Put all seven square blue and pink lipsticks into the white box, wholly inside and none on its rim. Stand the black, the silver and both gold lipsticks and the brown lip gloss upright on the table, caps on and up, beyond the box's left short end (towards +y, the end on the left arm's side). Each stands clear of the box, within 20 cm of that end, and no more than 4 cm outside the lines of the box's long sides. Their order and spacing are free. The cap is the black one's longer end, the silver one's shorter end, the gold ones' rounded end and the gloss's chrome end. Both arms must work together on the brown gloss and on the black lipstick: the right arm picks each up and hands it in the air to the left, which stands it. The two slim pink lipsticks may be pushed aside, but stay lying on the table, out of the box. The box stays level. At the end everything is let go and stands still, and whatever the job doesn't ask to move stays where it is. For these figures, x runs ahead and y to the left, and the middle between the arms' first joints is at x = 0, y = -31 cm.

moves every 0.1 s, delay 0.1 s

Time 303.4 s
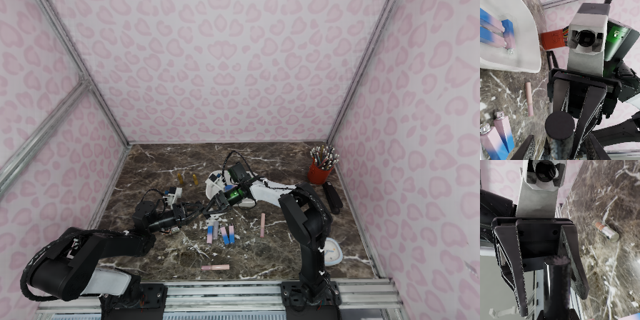C551 R470685338413523456509594532019 L467684343591510541517402487045

L500499509499497499500
L500498508499497499500
L500499508498497499500
L500499508498497499500
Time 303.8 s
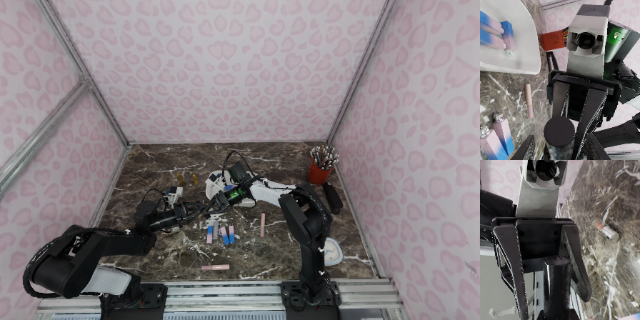C551 R470685338413523456509594532019 L467684344590510542517402487045

L500500506
L500500503
hold
hold
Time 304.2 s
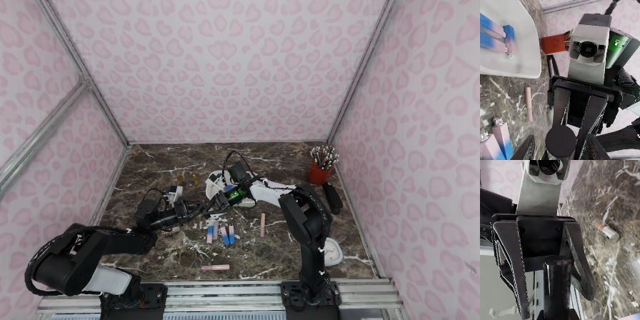C551 R470685338413523456509594532019 L467684345589510544516402488045

hold
hold
hold
L500500500500500500460
L500500500500500500460
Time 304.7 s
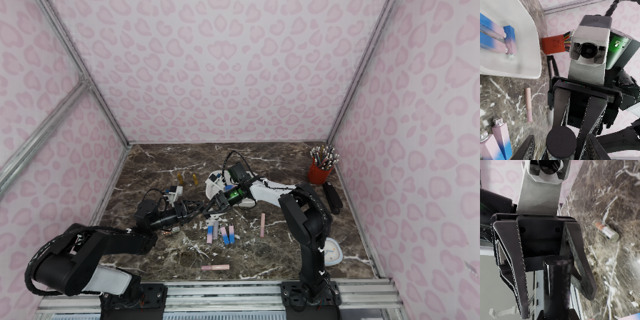C551 R470685338413523456509594532019 L467684345589510544516402489026

L500500500500500500475
L500500500500500500482
L500500500500500500482
L500500500500500500482
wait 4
R500500499500500500519
R500500499500500500519
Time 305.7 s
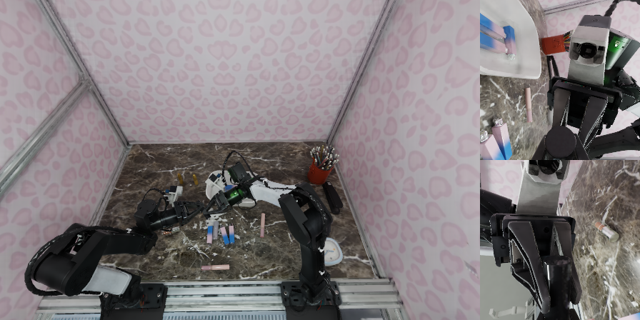C551 R470685338413523456509594532020 L467684345589510544516402489019

R500500500500500500517
hold
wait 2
R508498503 L491499497
R517497506 L482499493
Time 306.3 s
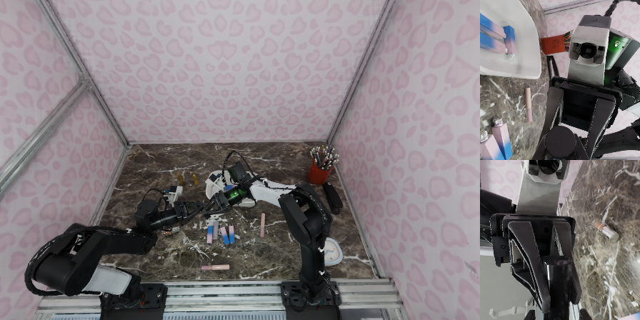C551 R470685338413523456509594532037 L467684345589510544516402489019

R520503500502503497500 L474500497503500504490
R518511490504505494500 L469505501506500508490
R511516478506508489500 L474511510508500514490
R504513477510511486500 L480514517511500517490
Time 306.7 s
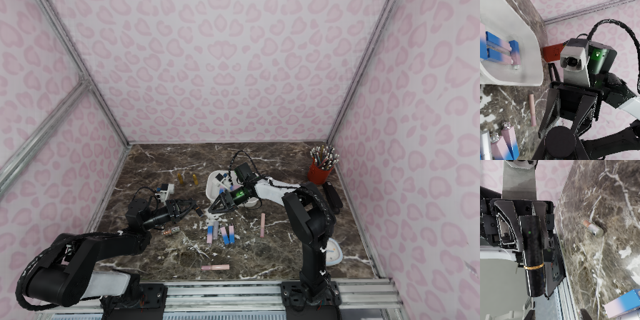C551 R477690338413530461518593531037 L458683348586511549521404484019

R497507482513513485500 L486512523514500519490
R495508487514515485500 L488513526515499520490
R495512491513517484500 L490517527514498521490
R497515492512519483500 L489517529514496521490
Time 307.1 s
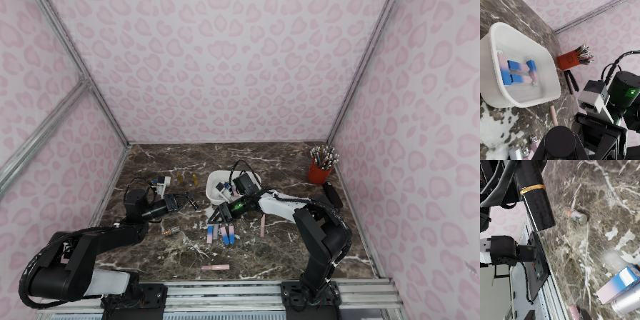C551 R476692331415545473533586539037 L455683355584517552535411472019

R497515493512520483500 L489517530515495522490
R498513494513520483500 L489516530516494522490
R499511497513521483500 L489515529516494522490
R500511498513521483500 L490514528516494522490
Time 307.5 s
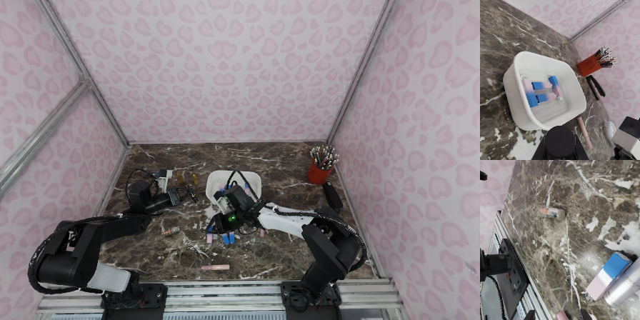C551 R474697325423562490554573541037 L453686365577524559553425461019

R502511499513521483500 L490514528516494522490
R505513498512522482500 L492514526517495522490
R508512498512522481500 L492515524517495522490
R508510499513522481500 L492513524518495521490
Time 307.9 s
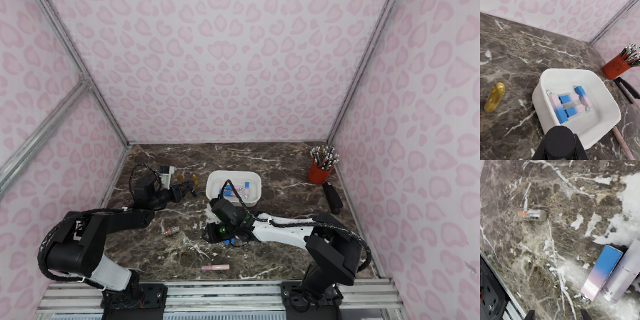C551 R472701321434575509571558540037 L451691373569529567568443455019

R506506502513522482500 L492510523519494521490
R505507503513522482500 L493508523520494521490
R508511503513523481500 L493507521521494521490
R511512501513523480500 L493507520521494522490
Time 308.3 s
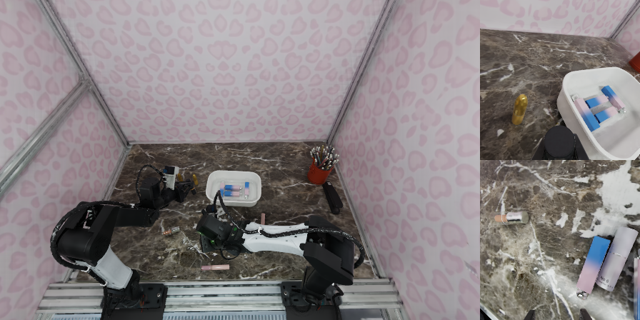C551 R470703318450583527585540534037 L450696378560531574580464451019

R512509502514522480500 L493507517520495521490
R513507503514522480500 L494507514519495519490
R515504505511517485500 L494503510515496514490
R517503504510515486500 L495504506511497510490
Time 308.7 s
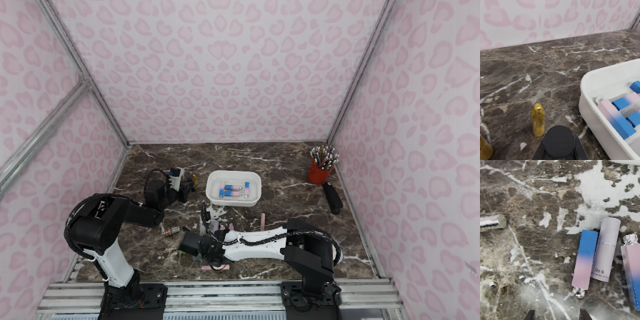C551 R468706316471586542595522522037 L450701383551529581586487450019

R518502504509513488500 L495504503508498507490
R513501502509511488500 L497508501506499506490
R512502500508509490500 L497510499504499505490
R512502500508508490500 L498511497502499503490
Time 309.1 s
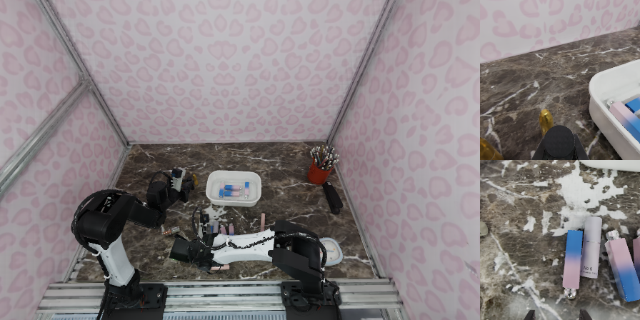C551 R469708316483586549598512512037 L449701384548526584587497451019

R511502500508508490500 L498511497
R510501500507507491500 L499512496
R510500500506505493500 L499511495
R511499501506503494500 L499508495
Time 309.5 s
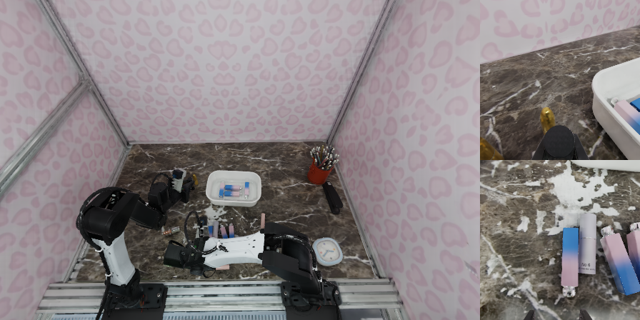C551 R468709315491585552600507507037 L449703385547525585588498452019

R511498502505502495500 L498507495
R509498502505501495500 L498507495
R508498502505501496500 L498508495
R507498502505501496500 L498508495
